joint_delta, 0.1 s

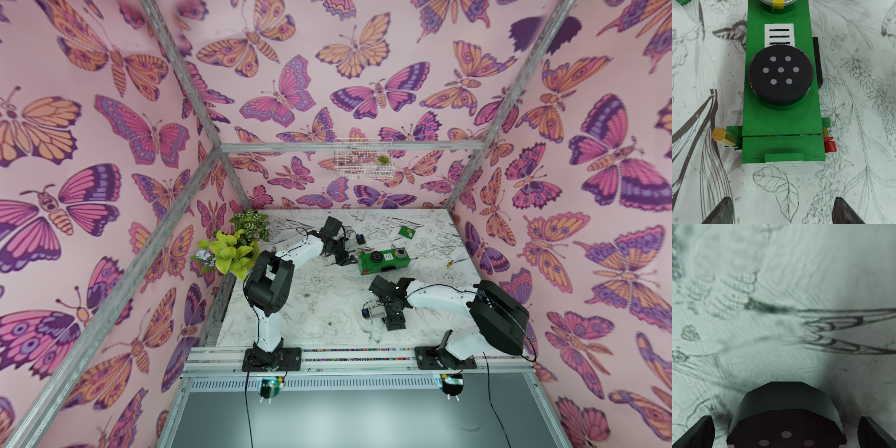R joints 51 88 42 -44 1 -46, 142 -129 17, 0 0 -100, 99 13 0, 84. L joints -29 109 78 -28 34 44, 356 -1 120, 10 -69 -71, -99 -14 0, 56. Camera -114 77 889, 65 0 -76, -1 -100 0

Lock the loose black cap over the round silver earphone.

R500500500500500500460 L500500500500500500501
